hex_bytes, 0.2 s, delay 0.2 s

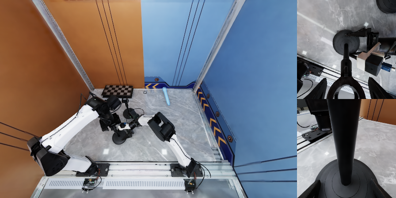R -219 767 280, -77 30 -56, -58 0 81, 78. L -232 605 273, 0 100 0, 87 0 50, 67. Camera 796, 0 77 64, 100 0 0

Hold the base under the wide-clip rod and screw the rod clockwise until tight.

80080080080080080029B7F57EB8088017F87FD503
